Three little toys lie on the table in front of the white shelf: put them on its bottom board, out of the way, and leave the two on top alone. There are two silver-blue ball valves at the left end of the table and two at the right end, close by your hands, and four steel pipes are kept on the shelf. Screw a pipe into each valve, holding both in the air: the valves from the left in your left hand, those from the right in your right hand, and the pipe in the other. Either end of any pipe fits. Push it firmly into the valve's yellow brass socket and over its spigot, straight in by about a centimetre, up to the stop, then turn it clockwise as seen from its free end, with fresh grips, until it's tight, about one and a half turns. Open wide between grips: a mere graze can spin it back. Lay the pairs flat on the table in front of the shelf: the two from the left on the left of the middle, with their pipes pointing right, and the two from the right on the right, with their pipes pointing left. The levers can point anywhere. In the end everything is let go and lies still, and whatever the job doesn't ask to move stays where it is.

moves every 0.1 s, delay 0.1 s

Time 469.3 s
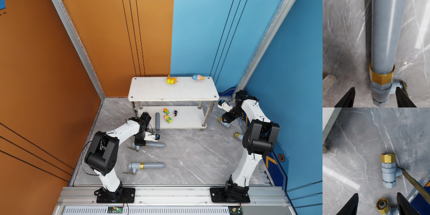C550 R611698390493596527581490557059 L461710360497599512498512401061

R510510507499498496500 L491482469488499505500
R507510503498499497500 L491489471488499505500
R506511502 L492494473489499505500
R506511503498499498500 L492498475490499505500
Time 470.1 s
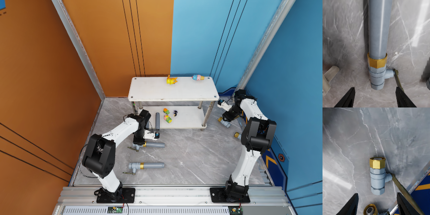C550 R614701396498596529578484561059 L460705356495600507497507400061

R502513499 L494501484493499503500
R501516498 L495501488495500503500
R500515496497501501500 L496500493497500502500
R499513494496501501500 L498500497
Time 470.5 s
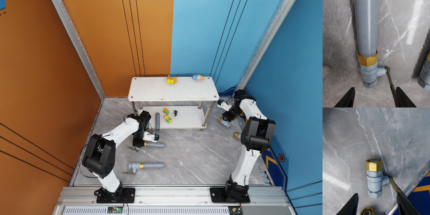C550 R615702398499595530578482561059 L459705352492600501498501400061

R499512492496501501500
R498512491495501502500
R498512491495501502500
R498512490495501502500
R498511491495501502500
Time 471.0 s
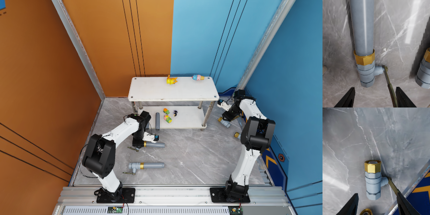C550 R615703398499595530577482561059 L459705352492600501498500400061

R498508492496501501500
R499505494
R499502496
hold
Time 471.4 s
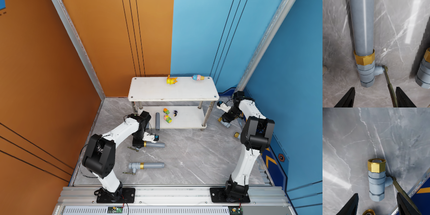C550 R615706396498596527578484561059 L459705352492600501498501400061

hold
hold
hold
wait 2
R501498501
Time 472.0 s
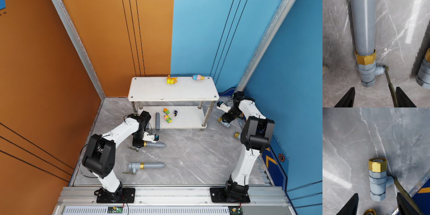C550 R615706396498596527578485561059 L459705352492600501498501400061

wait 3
R500498501 L502499501502497498500
L504498502504495495500
L509496504508489491500
L512495504510485488500
L514496504511481485500
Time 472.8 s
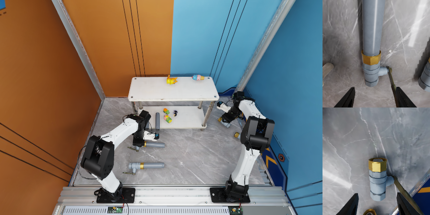C550 R615706396498596527578485561059 L460703354496600509505509401061

L516496506512480483500
L518496508512480482500
L520495509513479482500
L520495511514479481500
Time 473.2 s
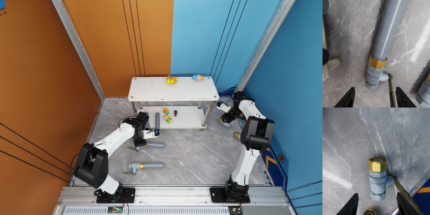C550 R615706396498596527578485561059 L463701355507597522525519405061

L520495511514479481500
L519494513514479481500
L519492514515479481500
L518492515515478481500
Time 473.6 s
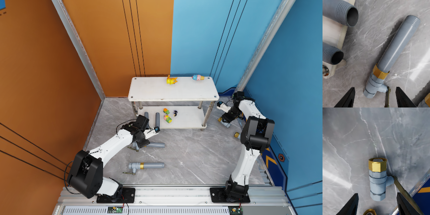C550 R615706396498596527578485561059 L469701356516592536546526415061

L517491516516478481500
L516489518516477481500
L515488519517477481500
L514487520518476481500
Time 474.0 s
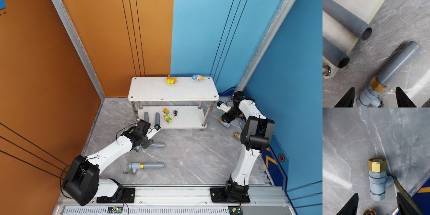C550 R615705396498596527578485561059 L474700357522583551564527428061

L513486520518476482500
L512485520518476481500
L511483520519476481500
L509484519519475481500
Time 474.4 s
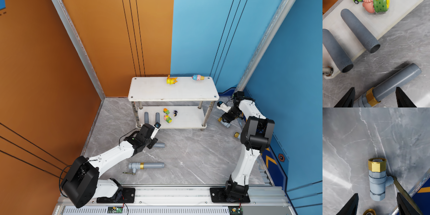C550 R615705396498596527578485561059 L479699360522572566580525446061

L509483519519475481500
L509484520519475481500
L507487519518475481500
L506488517518475481500
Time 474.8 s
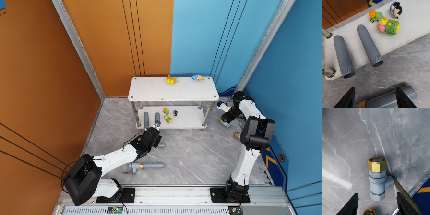C550 R615705396498596527578485561059 L485696363517558580592519466061

L505487516518475481500
L503489517517476482500
L500491517515478484500
L498493516513483487500
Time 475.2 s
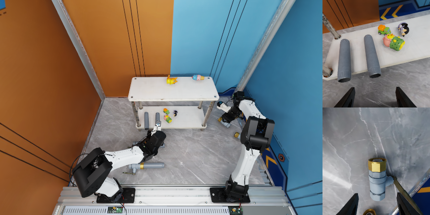C550 R615705396498596527578485561059 L489695366508545589599510486061

L498492515511487489500
L499493514509490491500
L499495513507493493500
L499498512506495495500
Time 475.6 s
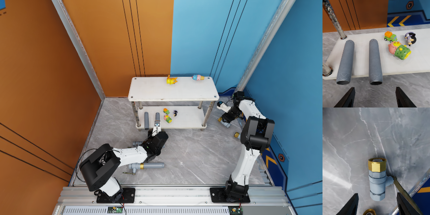C550 R615705396498596527578485561059 L489696369503540592600504495061

L499499512505496496500
L499499509504496497500
L497498508504496497500
L496496507504496497500
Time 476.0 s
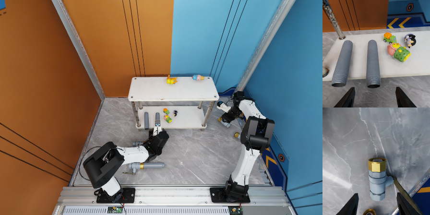C550 R615705396498596527578485561059 L490697370503538592600503495061

L496496507504496497500
L496497506503496498500
L495498506502497499500
L496498505502497499500
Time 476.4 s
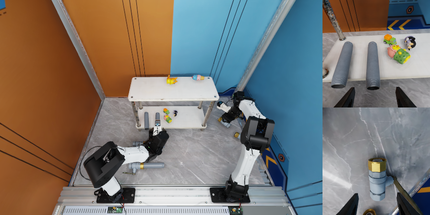C550 R615705396498596527578485561059 L490696371502537593600502497061

L498497503
L500498501
hold
hold
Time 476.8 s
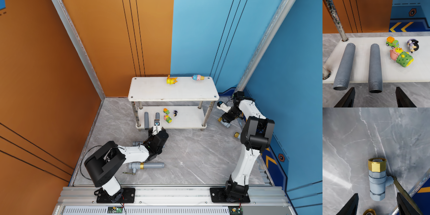C550 R615705396498596527578485561059 L489695372501535594600501499061

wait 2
R500506501 L500505504
R500511503 L500508509500499500500
R500523505 L500515517
R500534507 L500519523500499500500
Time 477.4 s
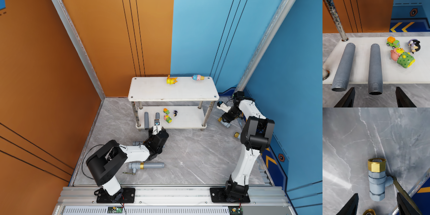C550 R615705397499596528578483560059 L489698374499535594600501501061

R500544506 L500519523
R500551505497500501500 L503518522
R499549503496500501500 L505512517501503499500
R499543503496500501500 L506509514501503499500
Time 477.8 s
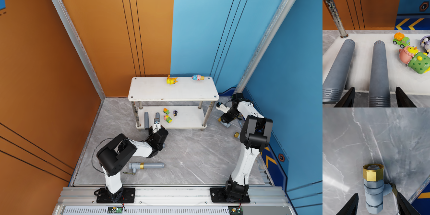C550 R616713399499596529578483560059 L487705381496536593600501504061

R498532501497500501500 L506503508501503499500
R498526499497500501500 L505501504500503499500
R497523497497500501500 L504500502500503500500
R497523496496500501500 L503501501499503500500
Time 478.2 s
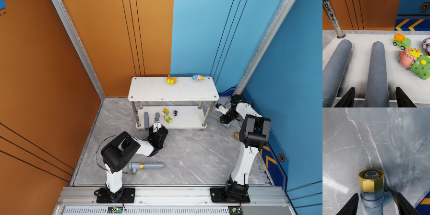C550 R616715401499595531578482560059 L488706383496535594600500504061

R497523494495500501500 L503502500499503501500
R497523494495500502500 L502503500499503501500
R497521494495500501500 L502502500499503501500
R497515495497500501500 L501502500
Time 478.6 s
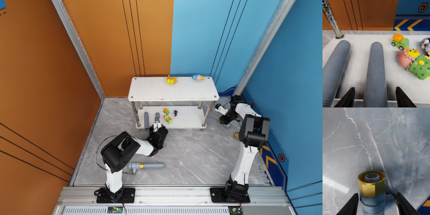C550 R616720400498596528578484560059 L489706383498535594600500502061

R498505498499500501460 L500502499499501500460
R498499501500499500460 L500502499499500500460
R499499499499500500460 L499502499500500500460
R499499499499500500460 L499502499500500500467
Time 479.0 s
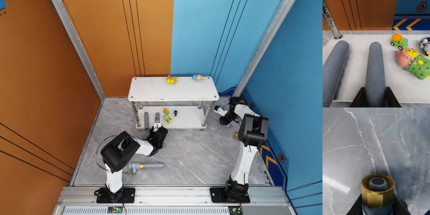C550 R616721400498596528578484560040 L489706384499535594600500501033

R499499499499500500460 L499502499500500500467
R499499499 L500502499500500500467
R500487499501500500490 L500494499501500499490
R501475500 L500486500503499498490
R498456492505498500490 L501471500506498495490
R496438486510496499490 L502455500510497492490
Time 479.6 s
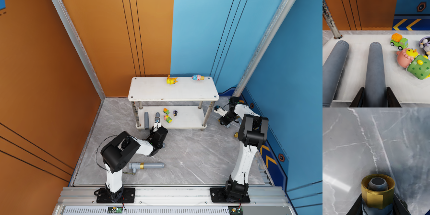C550 R615721397498597523578487561040 L489706384499535594600500501034

R493436479515494498490 L502445491512496491490
R491437476519492498490 L502437483514495488490
R488447477522490498490 L502443471511496487490
R487458481523489498490 L499455464506497487490
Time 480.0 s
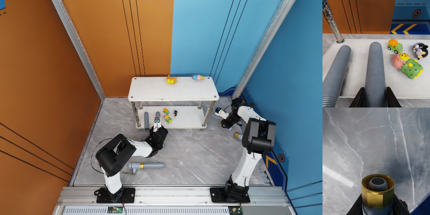C550 R610711384496596527576486564040 L491697379502531595600496500034

R487463485523489497490 L495467462502497488490
R486462489525488497490 L494474466496498486490
R485460492526488496490 L495477469493500483490
R481459493527488496490 L496478474490503480490
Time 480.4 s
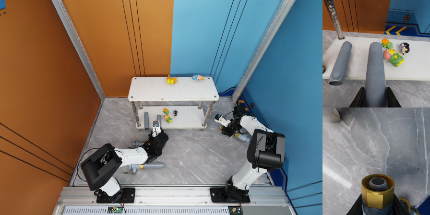C550 R605708370493594534571481568040 L491692367507536593599487498034

R478460494527487496490 L499481476488506478490
R474461495527486497490 L502485477486509478490
R472462495527486497490 L503488478484510478490
R471463496528486497490 L503488478484510479490
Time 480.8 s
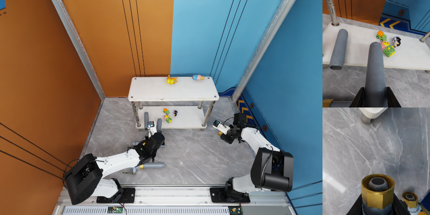C550 R597705360491589544563471572040 L491690359522548585595469493034

R469462497528486497490 L505487477484511478490
R468462499528487497490 L507485477485511478490
R467461500529487498490 L508483477485512477490
R467462500529488498490 L508482476485512477490
